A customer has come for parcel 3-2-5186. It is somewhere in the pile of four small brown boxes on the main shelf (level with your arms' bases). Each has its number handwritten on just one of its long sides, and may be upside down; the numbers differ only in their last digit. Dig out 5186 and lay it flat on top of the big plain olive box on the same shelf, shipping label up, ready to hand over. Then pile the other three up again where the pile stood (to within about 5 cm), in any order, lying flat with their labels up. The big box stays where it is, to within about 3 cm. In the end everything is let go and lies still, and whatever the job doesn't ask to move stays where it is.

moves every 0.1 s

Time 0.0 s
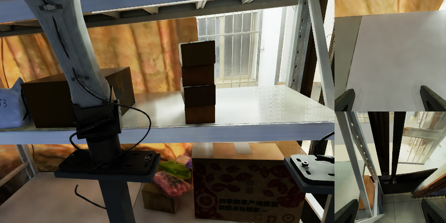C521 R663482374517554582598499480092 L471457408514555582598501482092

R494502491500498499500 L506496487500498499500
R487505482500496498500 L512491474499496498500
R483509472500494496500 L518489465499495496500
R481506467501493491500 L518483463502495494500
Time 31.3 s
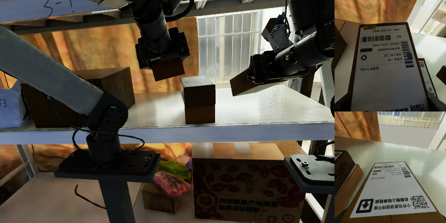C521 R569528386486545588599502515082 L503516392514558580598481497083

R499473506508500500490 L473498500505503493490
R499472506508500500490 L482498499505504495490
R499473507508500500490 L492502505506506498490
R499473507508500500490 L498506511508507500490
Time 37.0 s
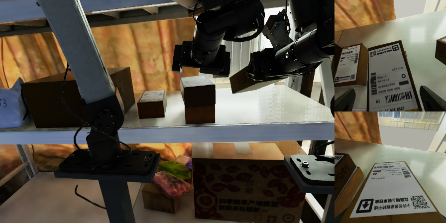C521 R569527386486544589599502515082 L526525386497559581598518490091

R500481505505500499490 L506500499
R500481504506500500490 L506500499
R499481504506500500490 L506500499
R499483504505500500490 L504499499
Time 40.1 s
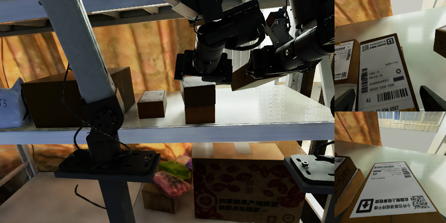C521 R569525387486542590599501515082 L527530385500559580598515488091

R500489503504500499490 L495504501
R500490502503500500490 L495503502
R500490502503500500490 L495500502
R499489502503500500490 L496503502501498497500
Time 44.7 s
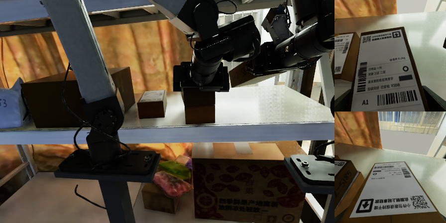C521 R568522387486540590599501515082 L525535385500557582600507495091

L499508501498494493500
L499508501498494493500
L499509501498494494500
L499507501499495495500
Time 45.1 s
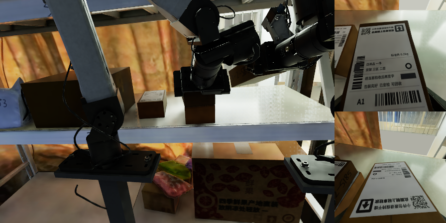C521 R568522387486540590599501516082 L526538385499560580600502499091

L499504501500496496460
L498501501500497497460
L498500502500498497460
L499500502500498498460
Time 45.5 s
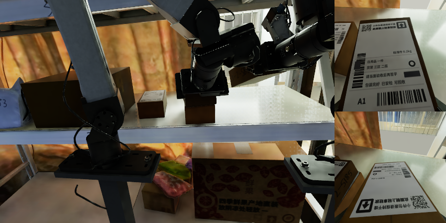C521 R568522387486540591599501516082 L525539385499560580600501500082

L498500502500498498460
L499499502
L499499501
L499499501
L499499502
L499499502
L499499501
L499499502
L499499502
L499499502
L498499502
L499499501
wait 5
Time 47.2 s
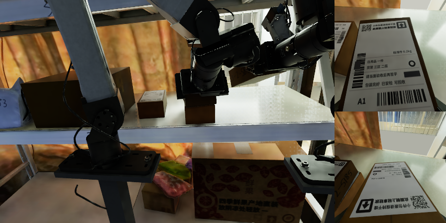C521 R568522387486540591599501516082 L525539385499560580600500501082

hold
hold
L501483502502499498490
L503467503503499497490
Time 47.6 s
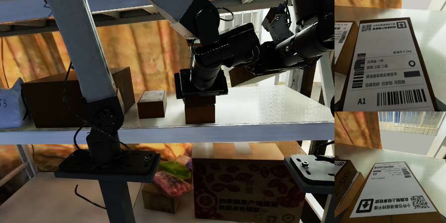C521 R568522387486540591599501516082 L524538385497560580600501502082

L502458507504501495490
L503453512505503492490
L488462516505505496490
L477474519505508500490
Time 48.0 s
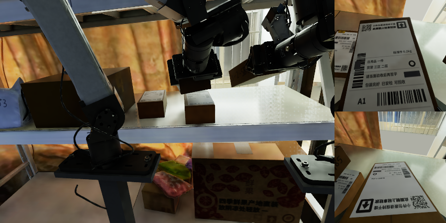C521 R568522387486540591599501516082 L521528389502559580600491504082

L467485519505510504490
L461494516504512510490
L466495513504512511490
L468496512505512510490
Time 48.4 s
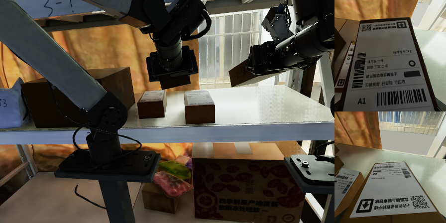C521 R568522387486540591599501516082 L508526395505556583600490500082

L468498511506512509490
L473500508505512508490
L479506511503510507490
L483511516500508505490
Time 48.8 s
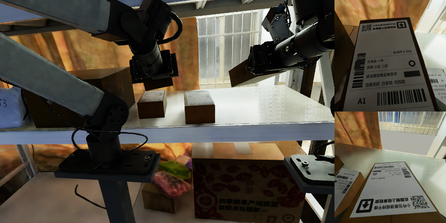C521 R568522387486540591599501516082 L496527399506553585600492498082

L486518518497506506490
L491519517495506505490
L499519509495507505490
L502520500495507506490
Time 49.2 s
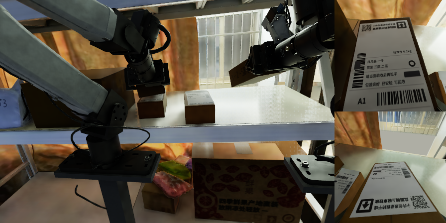C521 R568522387486540591599501516082 L490535404504559581600495499082

L503518495497506505490
L501517496498504505490
L501511498499504504490
L501508498499504504490
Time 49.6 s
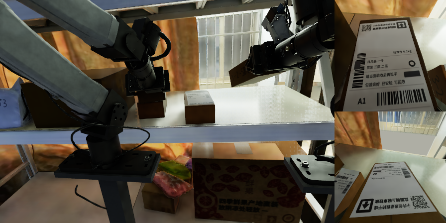C521 R568522387486540591599501516082 L490539403505560580600496497082

L502505498499503504514
L502505498499503504511
L502504498500503503509
L502503498500503503500
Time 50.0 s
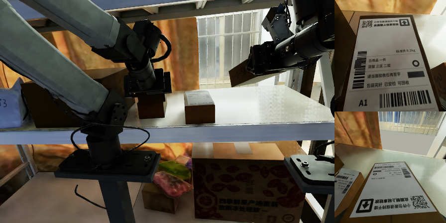C521 R568522387486540591599501516082 L490540403504562579600497497091

L503501499500503503500
L503499500501503502500
L502488494501502502500
L501477489502501503500
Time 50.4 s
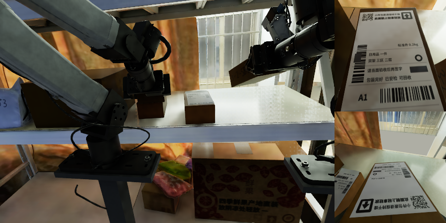C521 R568522387486540591599501516082 L489542400503565576600499497091

L501467489504500501500
L502459494508499499500
L501460494508498499500
L501463493508499499500
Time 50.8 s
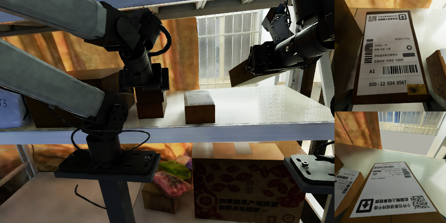C521 R568522387486540591599501516082 L489535394503565576600501496091

L500462493508498498500
L499461493508498498500
L503459496511497498500
L506457499514497497500
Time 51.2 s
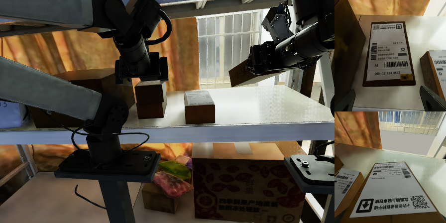C521 R568522387486540591599501516082 L489527390504562579600499496091

L518467504517498498500
L527476508521498500500
L534483508522498502500
L532492504521497505500
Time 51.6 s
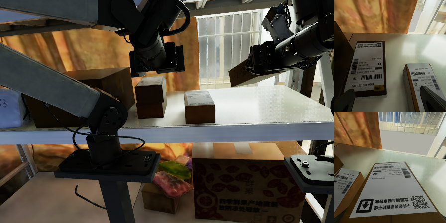C521 R568522387486540591599501516082 L502521392510546588599496491091

L526495502519496506500
L525496499519496507500
L527499496519497508500
L525501495518497508500
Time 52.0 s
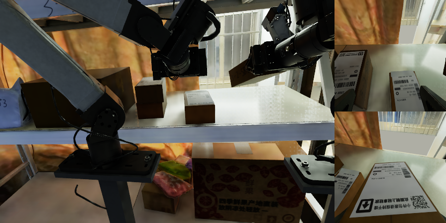C521 R568522387486540591599501516082 L516522391511530595599499489091

L522508491517497510500
L521511489517497511500
L514511489514497512500
L508513490511497514500
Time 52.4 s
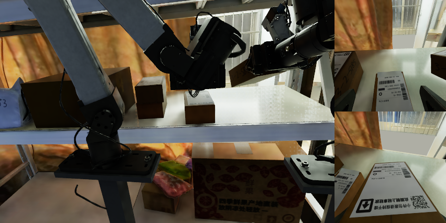C521 R568522387486540591599501516082 L526526389510517598599502490091

L506511490510497512500
L506513490509498512500
L501513492506499513500
L497513494504499514500
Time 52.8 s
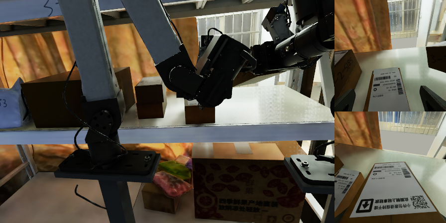C521 R568522387486540591599501516082 L528531387508512599599509491091

L497510495503499511500
L498508496503500509500
L498507496503500508500
L497507496502500509500
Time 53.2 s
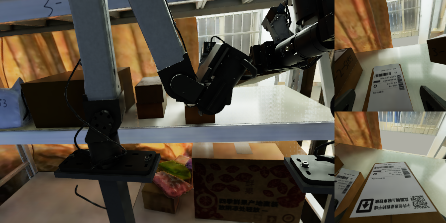C521 R568522387486540591599501516082 L528535387508511599599513491091

L497506498501500508500
L498504500500500506500
L499503500500501505500
L500503499500501504500
